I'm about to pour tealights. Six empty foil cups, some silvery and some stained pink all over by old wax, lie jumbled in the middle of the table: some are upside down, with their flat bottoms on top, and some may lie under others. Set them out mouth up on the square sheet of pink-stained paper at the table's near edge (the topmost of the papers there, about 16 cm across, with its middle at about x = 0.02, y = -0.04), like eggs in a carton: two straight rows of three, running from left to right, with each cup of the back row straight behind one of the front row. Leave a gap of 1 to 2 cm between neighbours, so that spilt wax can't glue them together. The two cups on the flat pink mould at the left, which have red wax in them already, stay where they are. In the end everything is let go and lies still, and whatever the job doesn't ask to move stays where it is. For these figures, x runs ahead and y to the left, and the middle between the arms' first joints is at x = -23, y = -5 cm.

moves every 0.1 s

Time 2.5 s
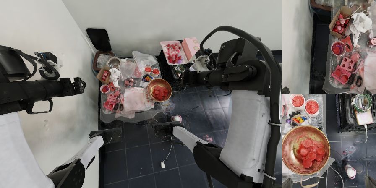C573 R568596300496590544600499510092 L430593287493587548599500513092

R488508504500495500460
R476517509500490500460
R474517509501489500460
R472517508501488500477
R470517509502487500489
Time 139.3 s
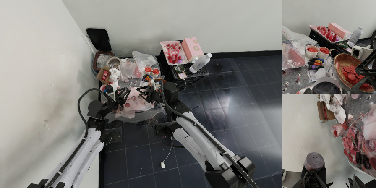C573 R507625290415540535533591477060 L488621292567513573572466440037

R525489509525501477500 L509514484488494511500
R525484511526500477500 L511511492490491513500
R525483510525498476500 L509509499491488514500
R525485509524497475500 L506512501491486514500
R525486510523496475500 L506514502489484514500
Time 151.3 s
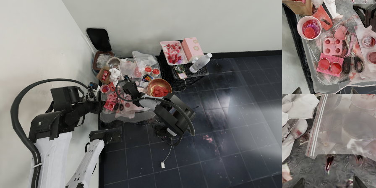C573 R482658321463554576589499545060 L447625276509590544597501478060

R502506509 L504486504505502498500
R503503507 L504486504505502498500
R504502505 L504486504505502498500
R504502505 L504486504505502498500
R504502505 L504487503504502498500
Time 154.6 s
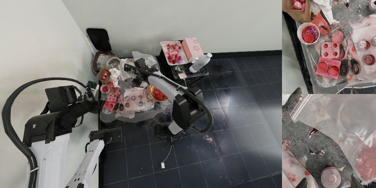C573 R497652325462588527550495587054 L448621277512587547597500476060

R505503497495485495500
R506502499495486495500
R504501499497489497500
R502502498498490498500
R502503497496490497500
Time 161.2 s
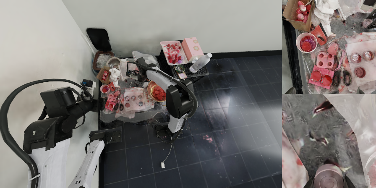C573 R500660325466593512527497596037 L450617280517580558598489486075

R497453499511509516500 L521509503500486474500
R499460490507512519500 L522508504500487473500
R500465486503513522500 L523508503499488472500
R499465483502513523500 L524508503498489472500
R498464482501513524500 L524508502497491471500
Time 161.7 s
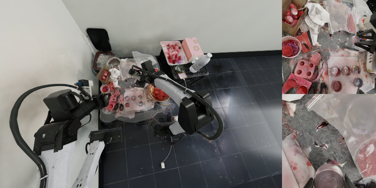C573 R501650322448581528540494591037 L456616284529568568592461499075

R497463481500512525500 L524508502496492471500
R498463481500511526500 L524508502495493470500
R499464481499509526500 L525508502494494470500
R499465480498508526500 L526509502493495470500
R499465479497506527500 L526509502492497470500
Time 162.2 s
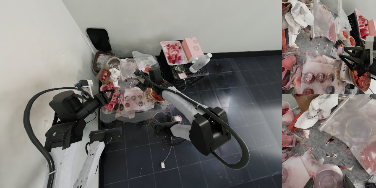C573 R501640316430560539551504586037 L463614287543553573574433505075

R499465478496505527500 L525509501491498469500
R499465476496503527500 L525509501489499469500
R499465476496501527500 L526510500488501470500
R499465475495499527500 L526510500487502470500
R500466474494497526500 L525513500485503470500
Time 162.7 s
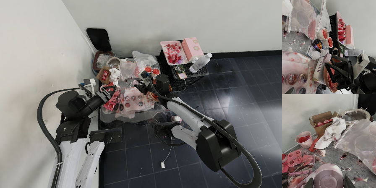C573 R500629308415532542550520584037 L470611291558536573547412506075

R500466472494495525500 L525514500483505471500
R501465471494493525500 L526514500482506471500
R501465470493490524500 L526513500481508472500
R501466470492488523500 L526513498480509473500
R501468470492486519500 L525514497479510475500
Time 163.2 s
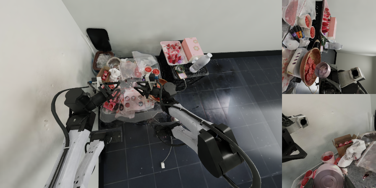C573 R501617299406503533532533589037 L478610294573521565518402512075

R501473472492486515500 L523515496480510478500
R501478476492487512500 L519515495481509482500
R501485483493491508500 L514516494483506487500
R501494491493495504500 L515515493484507488500
R501498497494497502500 L517514493485509488500
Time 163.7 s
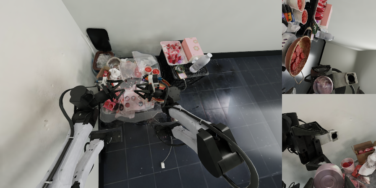C573 R500610292402492520515540591037 L483609295582514556501403523075

R501497499497499501500 L518515493484509487500
R502497500 L514516493485507490500
R502496501 L512516492485507492500
R502496501 L512515493486507492500
R502496501 L514513493487508492500
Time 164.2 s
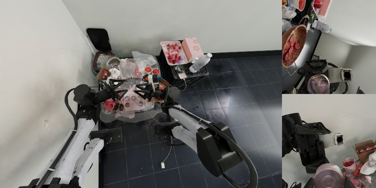C573 R500610292402492520515541590037 L487609295587509548492405531075

R502496501 L514514492486509492500
R501496501 L512515493486507493500
R501496501 L509514493489505495500
R501496500 L507514493491504497500
R501496500 L505515494492503498500
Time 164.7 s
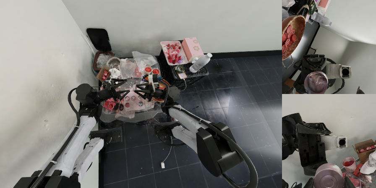C573 R501610292402492520515542590037 L489609294590506543489408538075

R501496500 L505515495493502499500
R501496500 L505515495494502499500
R501495500 L504515496494501499500
R501496500 L504515496494501499500
R500495500 L504516495494502499500
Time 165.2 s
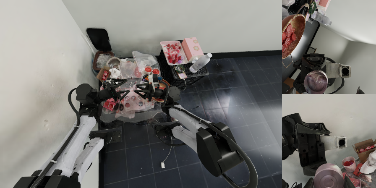C573 R501611292402492520515543589037 L489609294590506542488408538075

R500495500 L504516496494501499500
R500495499 L504516495494502500500
R500495499 L504516496494501500500
R500495499 L504515496494501500500
R500495499 L504514496495501500500
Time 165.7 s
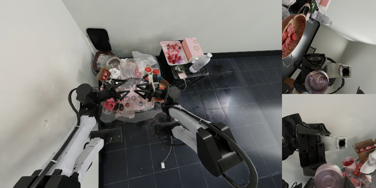C573 R501611292402492520515543589037 L490609294590506542488409539075

R500495499 L504514496495501500500
R500495499 L504514496495501500500
R500495499 L504513496495501500500
R500497500 L504513496495501500500
R500498500 L504513496496501500500
L504513496496501500500
L504513496496501500500
L504513496496501500500
L504513496496501500500
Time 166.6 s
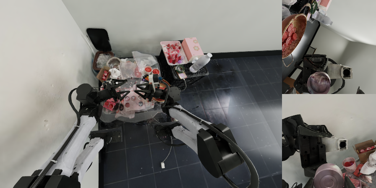C573 R501610292402492520515542590037 L490610294591507542488409540075

L504513496496501500500
L503511497496501500500
L502507499
L501504500
L500504500
L500504500
L506503500
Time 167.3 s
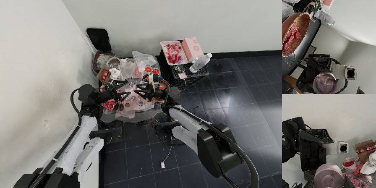C573 R501610292402492520515542590037 L491612293591508540489410543075

L510501500
L511501501
L508500503
L504500504499497500500
L504499504499497499500
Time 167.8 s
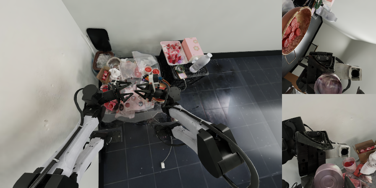C573 R501610292402492520515542590037 L495612292592508538490410543075

L505498504
L507499503
L506501503498497500500
L503501504499497500500
L500500504
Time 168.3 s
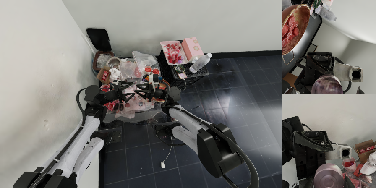C573 R501610292402492520515542590037 L498611292592508539490410543075

L499500504
L499500503
L500500503
L500500503
L500500503
L499500503
L499500503
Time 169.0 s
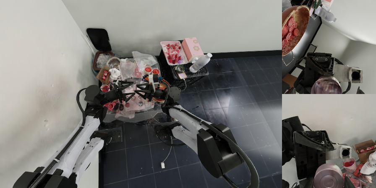C573 R501610292402492520515542590037 L498611292592508539489410543075

L499500502
L499500502
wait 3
L500500501499499500460
L500500501500499500460
L500500501500500500479
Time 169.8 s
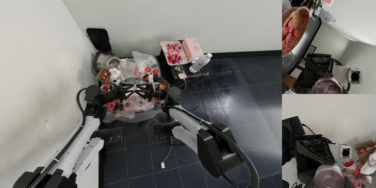C573 R501610292402491520515542590037 L497611292591508540489411543037

L500500500500500500495
L500500500500500500495
hold
R500499500500500500523 L500500500500500500506
R500499500500500500523
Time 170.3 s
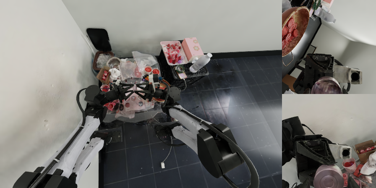C573 R501610292402491520515542590046 L497611292591508540489411543037

R500500500500500500513
hold
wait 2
R508503499499503500500 L487502502500495500500
R517503497499506500500 L474505503500490501500
R525506496497511498500 L476511500505489507500
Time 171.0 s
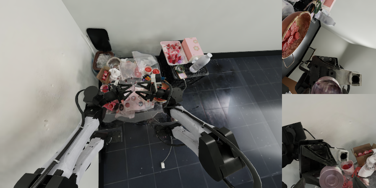C573 R504607292403490523518540590059 L494613293589509545487411545037

R527513494493515495500 L483514496511490513500
R527516496492518492500 L492517494516493519500
R526514500494520490500 L495519494519495523500
R526514503496521488500 L498519495520497525500
R526514505497521486500 L500519494521500526500
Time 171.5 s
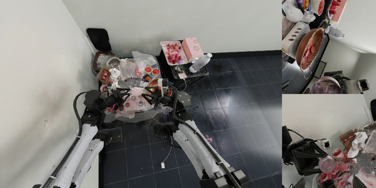C573 R514612288410508542540552576059 L491621290582523553505406534037

R527510507498520484500 L500519494520502527500
R527503509500519482500 L500520494520503527500
R527501510501517480500 L500517495520505527500
R526502509500515479500 L500517495519506527500
R527504509499513478500 L500516496518507526500
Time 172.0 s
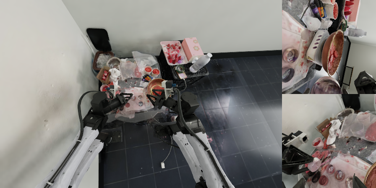C573 R523614287424532557565547560059 L493631286575541552537409518037

R527504508498512477500 L500512497518508526500
R527506507497510476500 L500510497518510525500
R527507508496508475500 L501508499518511525500
R527509507495506475500 L502505501518512524500
R527510507494505475500 L502504502517513524500
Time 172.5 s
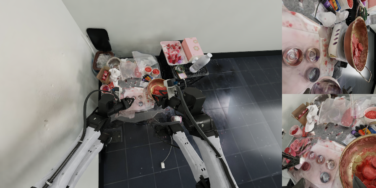C573 R532616287443558559582532548059 L494640281567557548565424500037

R526509506494503475500 L502503503517514524500
R526509505493502474500 L502503503517515523500
R526509504492500474500 L502503503516515523500
R525509504492498474500 L502504503515516522500
R526510503492498476500 L502504504514517522500
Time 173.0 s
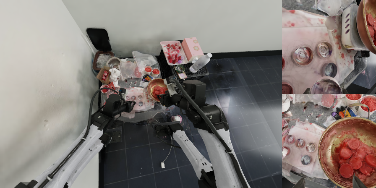C573 R540618287463577551589515543059 L495645279559568543580443480037

R527510502491498477500 L502503504514517522500
R520509501494498483500 L502503504514518521500
R513504503498498489500 L502503504514518520500
R508503502500499494500 L502504504513519520500
R506504501499499496500 L503504504512519520500
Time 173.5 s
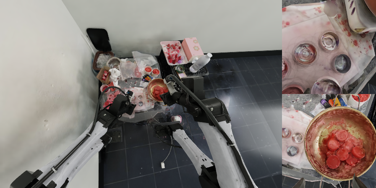C573 R545619287476586545590502544059 L496652276548580538584471454037

R505504500498499497500 L503503505512519520500
R504504500498499497500 L502504506512519520500
R503504500498499497500 L501503508510516516500
R503504500498499497500 L500503508508512511500
R503505500498499497500 L501501508506508507500
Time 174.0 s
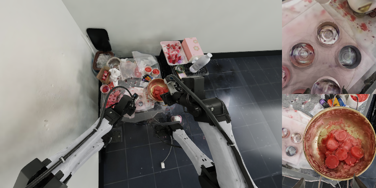C573 R546619288477586545590501544059 L496658276537586535577492437037

R502505499498499497500 L503500507505507505500
R502505499498499498500 L503501506505506504500
R502505499498499498500 L503502506504506504500
R502505499498499498500 L502503504504505504500
R502505499498499498500 L501502503503504503500
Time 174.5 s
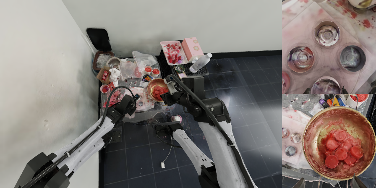C573 R546619288477586546590501544059 L497660277535586536574498433037

R502505499498499498500 L501499502502503502500
R502505499498499498500
R502505499498499498500
R502504499
R501503500
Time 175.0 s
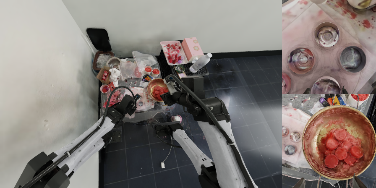C573 R546620287477587545589501545059 L497660277535586537573500432037

R501502500
R501502500 L501499501
R501502500 L501498502
R501502499 L501498502
R501502499 L502497502
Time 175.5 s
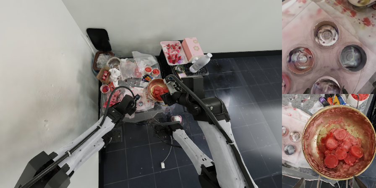C573 R546620288478587544590500545059 L497660277534587536572500431037

L502497502
L502497502
L501497502
L501497502
L501497502
L501497502
L501497502
L501497503
L502497502
L501497502
L501498502
L501498502
L501498502
L501498502
L501498502
L501498502
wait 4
L501503500
L501506501
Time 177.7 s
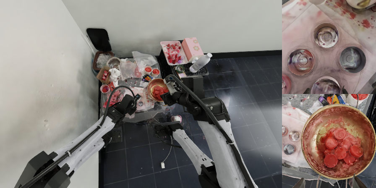C573 R546620287478587544590500545059 L497660277535586537572500431037

L501507501
L501509500
L500510499
L499510497
L498508495
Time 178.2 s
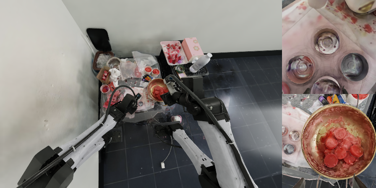C573 R546620287478587544590500545059 L498661279535586538572501431037

L497508494
L497507494
L497507494
L497507494
L497507494
L497507494
L497507494
L497506495
L498504497
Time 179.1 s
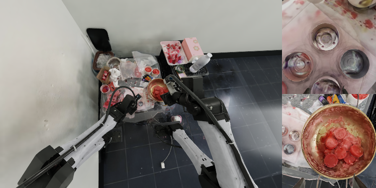C573 R546620287478587544590500545059 L498662278535586537572500430037

L499502499
hold
hold
L499501499500499500514
L499501499500499500507
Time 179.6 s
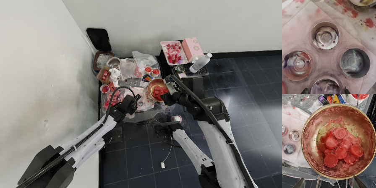C573 R546620287478587544590500545059 L498663278535586537572500431045

L500500500
hold
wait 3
L502487503504500497500
L504476506508500494500
L506464508511500491500
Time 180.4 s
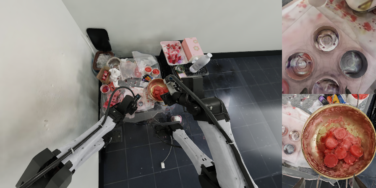C573 R546620287478587544590500545059 L498659279537584540573501431044

L506459507513500490500
L493465504507497494516
L481470501502494498516
L471472500499491500508
L468465506501488498500
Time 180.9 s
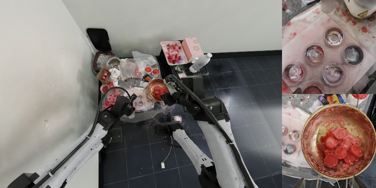C573 R546620287478587544590500545059 L492650277536582544577501436060

L474463510503490497500
L473464509502490497500
L469466507501490498500
L468464506502490498500
L469462506502492498500
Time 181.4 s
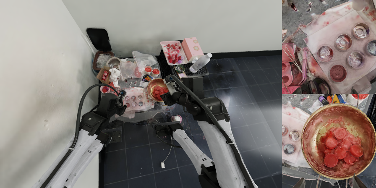C573 R546620287478587544590500545059 L476642277526585546587500451060

L469463505502492499500
L469464504502493499500
L468464503502493499500
L468464503502494499500
L471466504503495499500
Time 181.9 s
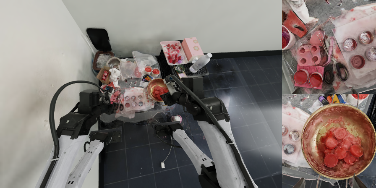C573 R546620287478587544590500545059 L461633277516588546594500467060

L482473504504498499500
L486477503503499499500
L486479502502499499500
L486479503502499500500
L488480503502500500500
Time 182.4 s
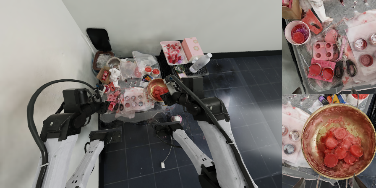C573 R546620287478587544590500545059 L453627277512588546596500473060

L491483502502500499500
L492484503
L494485503503500499500
L494484503
L494484502502500499500
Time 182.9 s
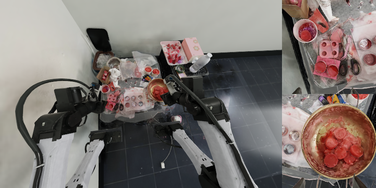C573 R546620287478587544590500545059 L449625276510589545597501477060

L494485502
L497487503503501499500
L500488503503502499500
L501489502503502499500
L501489503503502499500
L501489502503502499500
L501489502503502499500
L501489502503502499500
L501489502503502499500
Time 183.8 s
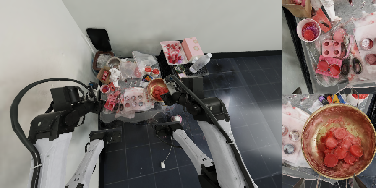C573 R546620287478587544590500545059 L448624276510589545597501477060

L501489502503502499500
L501491502503501499500
L501495501
L501497500
L501498500
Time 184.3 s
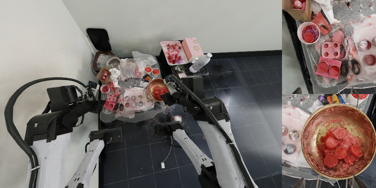C573 R546620287478587544590500545059 L448622277511588547597500476060

L500498500
L500498500
L500498500
L500498500
L500498500
L500498500
L500498500
L500498500
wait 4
